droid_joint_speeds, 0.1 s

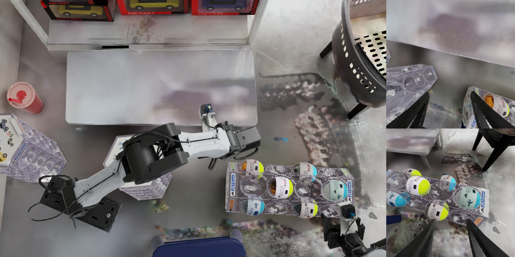R joints -43 129 27 23 -48 -73, 252 -370 196, 60 47 -65, 58 -81 -5, 58. L joints -47 137 88 -49 -21 -82, 306 65 230, 17 33 -93, 56 -81 -18, 74. Camera 49 -3 1544, 21 9 -97, 38 -92 0

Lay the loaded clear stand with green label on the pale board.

[-0.48, 0.75, 0.77, -0.19, -0.25, -0.29, 0.39, -0.58, 0.22, 0.16, 0.30, -0.04, -0.13, 0.22]
